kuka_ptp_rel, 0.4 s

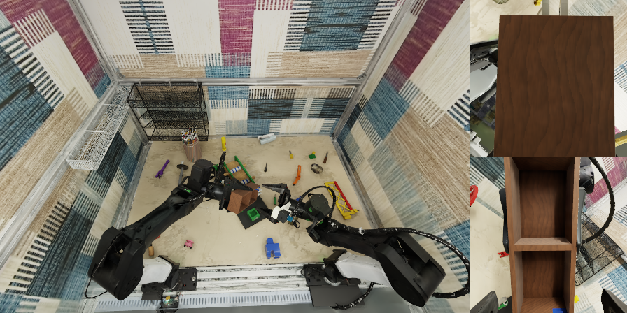R joints 32 69 15 61 -38 -45, 221 -46 230, 34 94 8, 60 -28 75, 89. L joints -29 77 49 -2 67 -102, 212 14 250, -15 -97 -20, 63 -25 74, 64. Camera -111 61 889, 62 -2 -78, -3 -100 0

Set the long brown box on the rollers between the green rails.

R: PTP_REL {A1 0.12, A2 -0.14, A3 0.07, A4 -0.46, A5 0.55, A6 -0.13}
R: GRIP(90.3)
L: PTP_REL {A1 -0.08, A2 -0.07, A3 -0.04, A4 0.03, A5 -0.06, A6 -0.11}
L: GRIP(23.1)
